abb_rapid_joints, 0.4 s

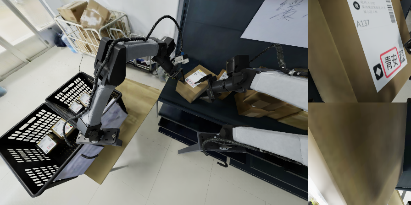R joints 2 68 36 -33 -30 63, 250 -220 96, 35 51 -79, -71 -40 -58, 87. L joints -39 139 118 -52 50 13, 326 -120 96, -33 -71 -62, -73 -22 65, 89. Camera -84 -4 552, 48 5 -88, 5 -100 -3
T_ROB_R: MoveAbsJ [1.6,68.0,35.6,-32.8,-29.8,63.5], vmax, fine, tool0;
T_ROB_R: g_MoveTo 87.1;
T_ROB_L: MoveAbsJ [-39.4,139.3,118.4,-51.9,49.7,12.6], vmax, fine, tool0;
T_ROB_L: g_MoveTo 88.9;

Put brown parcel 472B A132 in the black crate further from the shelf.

T_ROB_R: MoveAbsJ [2.0,68.9,34.9,-28.1,-28.9,63.9], vmax, fine, tool0;
T_ROB_R: g_MoveTo 86.9;
T_ROB_L: MoveAbsJ [-40.3,138.7,116.0,-47.4,48.9,10.7], vmax, fine, tool0;
T_ROB_L: g_MoveTo 88.2;
